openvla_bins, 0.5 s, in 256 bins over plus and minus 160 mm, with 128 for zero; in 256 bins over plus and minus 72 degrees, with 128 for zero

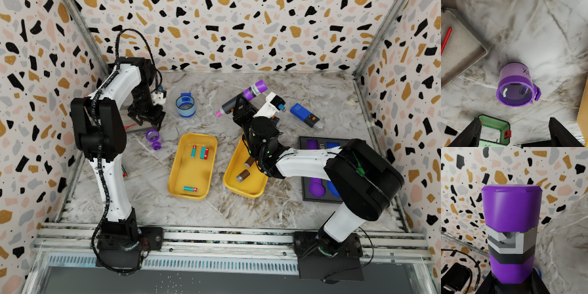R 72 -146 794, -20 -84 50, 56 32 76, 35. L -257 -78 910, -4 62 78, 92 32 -21, 69. Camera 842, -2 -50 -87

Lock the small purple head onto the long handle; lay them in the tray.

128 128 128 128 128 128 58 129 128 132 130 128 128 189
